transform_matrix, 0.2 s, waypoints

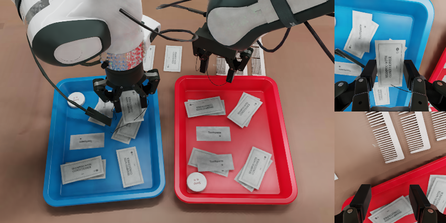R 496 -127 55, -1 -1 -100, -44 -90 2, 57. L 396 87 67, 3 2 -100, 20 -98 -2, 46. Camera -3 -5 702, 51 1 -86, 0 -100 -1
right matrix: 0.897 -0.442 -0.014 0.496 -0.442 -0.897 -0.010 -0.127 -0.008 0.015 -1.000 0.055; gripper: 0.057
left matrix: 0.980 0.199 0.026 0.396 0.199 -0.980 0.022 0.087 0.030 -0.016 -0.999 0.067; gripper: 0.046

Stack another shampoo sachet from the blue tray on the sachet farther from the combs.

right matrix: 0.787 -0.617 -0.004 0.445 -0.617 -0.787 -0.002 -0.188 -0.002 0.004 -1.000 0.053; gripper: 0.058
left matrix: 0.998 0.062 0.000 0.487 0.062 -0.998 0.002 0.070 0.000 -0.002 -1.000 0.060; gripper: 0.036
